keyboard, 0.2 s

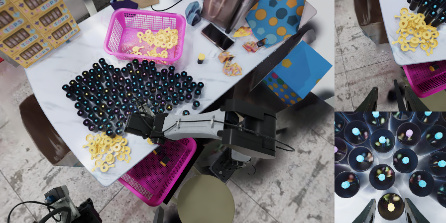R -70 732 196, -21 88 43, 88 -2 47, 43. L -242 590 -97, -25 87 41, 85 -1 53, 40. Camera 762, 1 95 31, 100 -1 0

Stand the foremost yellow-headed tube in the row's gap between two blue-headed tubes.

R> f1 s1 L> x1
